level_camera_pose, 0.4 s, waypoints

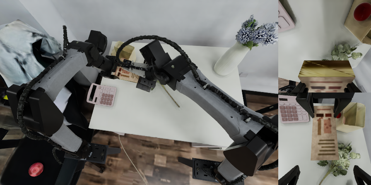R -23 514 304, -43 80 42, 32 -30 90, 93. L -143 576 362, 43 89 14, 30 -29 91, 57. Camera 716, -7 92 39, 100 7 0
R494628326457580542532470590093 L464644340543589514530471591057

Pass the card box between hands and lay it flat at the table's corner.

R485639332453579540530472591093 L464644340543589514530471591053
